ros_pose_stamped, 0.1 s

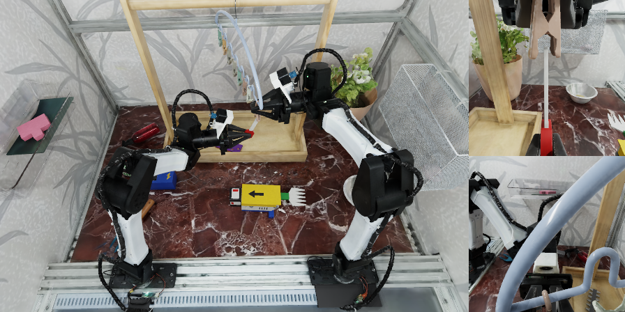R 378 -51 340, -8 99 -5, 100 9 1, 15. L 374 -27 225, 8 -100 1, -100 -8 1, 7. Camera -145 2 867, 56 1 -83, -2 -100 -3
right_pose: {position: {x: 0.3776, y: -0.0508, z: 0.3402}, orientation: {x: -0.488, y: -0.537, z: -0.468, w: 0.504}}
right_gripper: {position: 0.0150}
left_pose: {position: {x: 0.3745, y: -0.0267, z: 0.2251}, orientation: {x: 0.520, y: -0.473, z: 0.521, w: 0.485}}
left_gripper: {position: 0.0074}

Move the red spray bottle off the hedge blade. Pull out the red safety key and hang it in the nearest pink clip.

right_pose: {position: {x: 0.3776, y: -0.0506, z: 0.3404}, orientation: {x: -0.488, y: -0.538, z: -0.468, w: 0.504}}
right_gripper: {position: 0.0106}
left_pose: {position: {x: 0.3753, y: -0.0267, z: 0.2295}, orientation: {x: 0.519, y: -0.472, z: 0.526, w: 0.480}}
left_gripper: {position: 0.0000}
